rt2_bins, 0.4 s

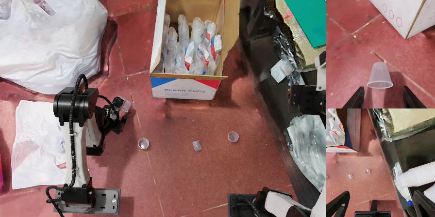R 277 -331 459, 45 -2 -89, -1 -100 2, 94. L 344 209 37, 69 -42 -59, -51 -86 0, 55. Camera -2 34 1211, 29 1 -96, 4 -100 0

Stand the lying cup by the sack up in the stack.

0 128 128 128 128 128 128 0 131 126 119 128 130 128 108
